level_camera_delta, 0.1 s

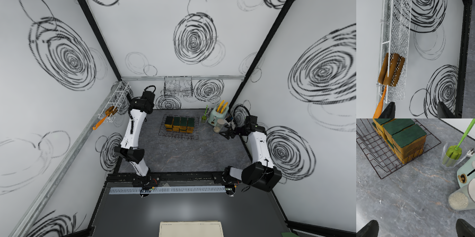R 346 643 421, -55 65 52, 69 1 72, 85. L -315 487 474, -79 46 40, 52 85 7, 47. Camera 889, 0 77 64, 100 0 0

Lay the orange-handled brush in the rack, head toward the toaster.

R500500500500500500501 L460456440492489526499
